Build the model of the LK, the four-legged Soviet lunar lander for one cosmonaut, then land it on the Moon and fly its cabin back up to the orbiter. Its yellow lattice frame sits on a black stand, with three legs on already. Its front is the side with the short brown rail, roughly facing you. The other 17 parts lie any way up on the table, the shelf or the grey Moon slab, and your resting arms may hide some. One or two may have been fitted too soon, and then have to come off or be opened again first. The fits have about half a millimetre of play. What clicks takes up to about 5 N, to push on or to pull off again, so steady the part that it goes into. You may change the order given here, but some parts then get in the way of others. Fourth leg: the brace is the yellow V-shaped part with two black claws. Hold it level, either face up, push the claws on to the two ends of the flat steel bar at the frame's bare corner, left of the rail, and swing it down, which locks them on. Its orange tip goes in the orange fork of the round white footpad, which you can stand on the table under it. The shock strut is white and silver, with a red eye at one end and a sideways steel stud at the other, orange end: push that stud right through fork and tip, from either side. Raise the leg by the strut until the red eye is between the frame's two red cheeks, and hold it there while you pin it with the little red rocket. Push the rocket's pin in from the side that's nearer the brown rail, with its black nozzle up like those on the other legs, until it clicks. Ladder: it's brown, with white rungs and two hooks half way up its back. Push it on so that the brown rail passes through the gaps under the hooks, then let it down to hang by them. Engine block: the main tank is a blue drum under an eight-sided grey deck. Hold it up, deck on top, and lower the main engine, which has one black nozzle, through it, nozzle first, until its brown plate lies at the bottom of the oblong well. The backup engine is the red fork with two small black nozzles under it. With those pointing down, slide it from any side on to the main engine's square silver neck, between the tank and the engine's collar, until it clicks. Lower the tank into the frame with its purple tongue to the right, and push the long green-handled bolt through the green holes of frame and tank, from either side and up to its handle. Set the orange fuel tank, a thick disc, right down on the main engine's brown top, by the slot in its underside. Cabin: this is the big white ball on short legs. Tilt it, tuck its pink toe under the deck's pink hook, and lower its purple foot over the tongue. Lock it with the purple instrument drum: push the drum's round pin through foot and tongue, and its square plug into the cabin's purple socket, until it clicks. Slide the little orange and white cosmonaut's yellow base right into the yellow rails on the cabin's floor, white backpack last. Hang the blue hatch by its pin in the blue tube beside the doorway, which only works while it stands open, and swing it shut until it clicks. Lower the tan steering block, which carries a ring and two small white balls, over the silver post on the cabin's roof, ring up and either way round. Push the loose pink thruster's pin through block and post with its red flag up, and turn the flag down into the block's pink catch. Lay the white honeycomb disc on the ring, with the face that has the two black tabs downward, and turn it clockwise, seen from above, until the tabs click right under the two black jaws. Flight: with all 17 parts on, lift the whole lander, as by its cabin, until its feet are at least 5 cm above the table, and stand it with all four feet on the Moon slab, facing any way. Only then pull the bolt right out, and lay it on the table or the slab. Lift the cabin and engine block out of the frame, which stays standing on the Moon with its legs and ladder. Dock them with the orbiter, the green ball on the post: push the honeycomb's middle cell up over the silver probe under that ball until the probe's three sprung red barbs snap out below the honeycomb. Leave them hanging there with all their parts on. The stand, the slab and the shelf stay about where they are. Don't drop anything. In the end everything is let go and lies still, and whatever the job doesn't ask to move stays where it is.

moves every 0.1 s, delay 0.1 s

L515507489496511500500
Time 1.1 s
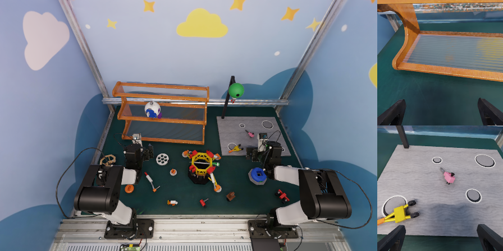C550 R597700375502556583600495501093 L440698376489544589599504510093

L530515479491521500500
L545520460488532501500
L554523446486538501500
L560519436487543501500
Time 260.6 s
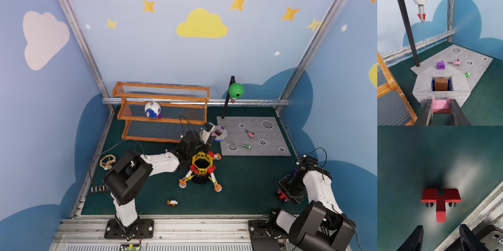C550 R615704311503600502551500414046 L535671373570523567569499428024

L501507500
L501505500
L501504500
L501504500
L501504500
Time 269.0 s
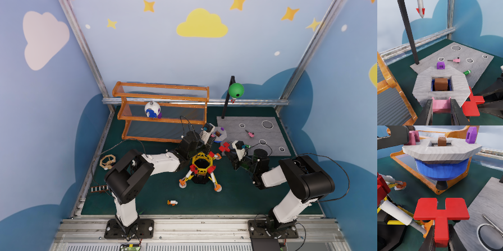C550 R554694366434526571574501568012 L535672374570525567569499428024

R498498501
hold
hold
R497499503
R496498506499500500490
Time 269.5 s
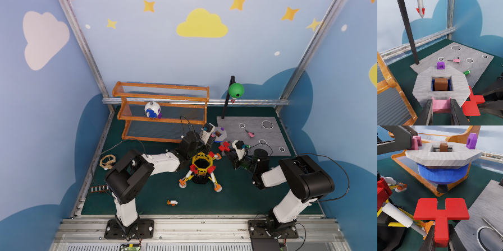C550 R554694367434526571573501568012 L535672374570525567569499428024

R495497508
R495497509
R496499507497501499490
R497500507497502499490
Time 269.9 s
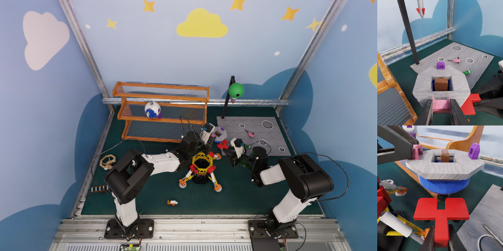C550 R551692369432525569572500570012 L535672374570525567569499428024

R499501506497503499490
R499498507498503499490
R498495508
R499495507
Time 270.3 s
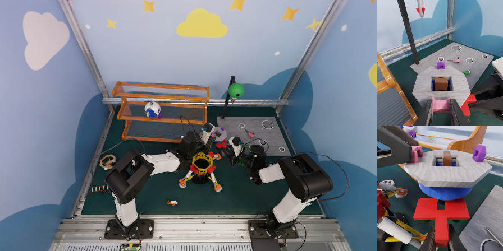C550 R549692371432526569571501570012 L535672374570525567569499428024

R500496505
R502497502
R503497502
R503496502
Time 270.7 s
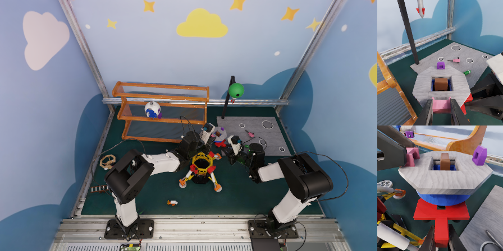C550 R549692371433527569572501569012 L535672374570525567569499428024

R503496502
R503495502
R503495502
R503495502
R503495502
R503495502
R502496502
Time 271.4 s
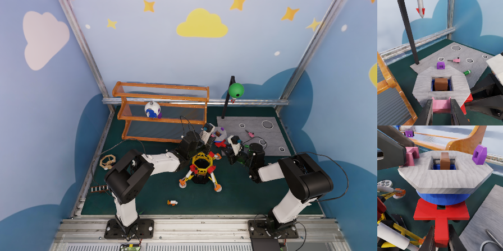C550 R549691371434527570572501569012 L535672374570525567569499428024

R502498502
hold
hold
hold
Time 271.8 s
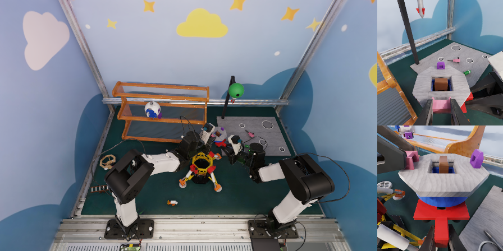C550 R549691371434527570573501569012 L535672374570525567569499428024

hold
hold
hold
hold
hold
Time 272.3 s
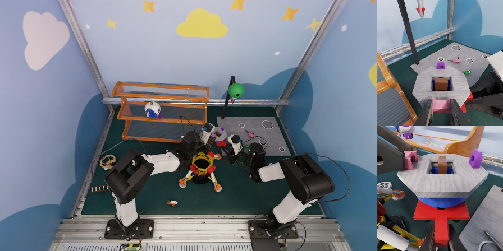C550 R549691372434527570573501568012 L535672374570525567569499428024

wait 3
R498500502
R496500505
R497500505
R495501505
R494503505 L499502499
R494503504 L499503499
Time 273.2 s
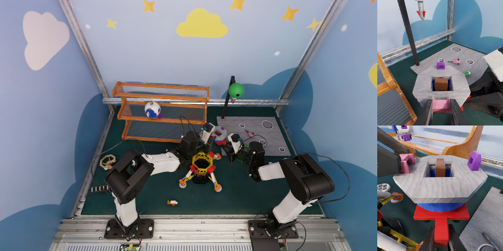C550 R549690374435527571574501568012 L536672374570524567569499428024

R495504504 L499503499
R497504502 L499503499
R497504501 L499504499
R497504501 L499504499
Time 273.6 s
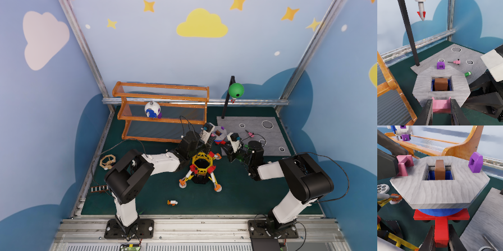C550 R548690374435527571574501567012 L536671374570523567569499428024

R497504501 L499503499
R497504501 L499504499
R497504501 L499504499
R497504501 L499504499
R498504500 L499504499
R499504500 L499503499
R500503499 L499503499
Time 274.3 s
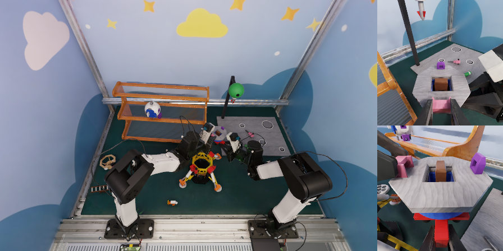C550 R548690375435527571574501568012 L536672374570524567569499428024

R500503499 L500503499
R501502499 L500502499
R501502499 L500502499
R501502499 L500502499
R501502499 L500502499
R501502499 L499502499
R501502499 L499502499
R501502499 L499502499
R501502499 L500502499
R500502499 L500502499
R498501501 L499502499
R497499503
R495497505501500500490 L500502499
R494495506 L501501498499501500490
